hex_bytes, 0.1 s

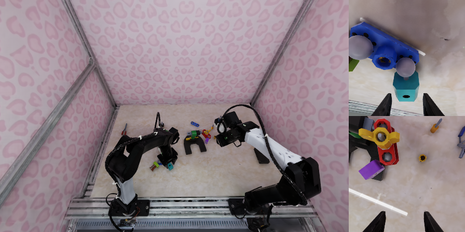R 264 732 445, -11 93 34, 91 -4 41, 47. L -35 832 344, 14 96 -24, 83 2 55, 41. Camera 872, -1 75 66, 100 1 0

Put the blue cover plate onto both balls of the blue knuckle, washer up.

8008008008008008007F98057FF8068008008008D2
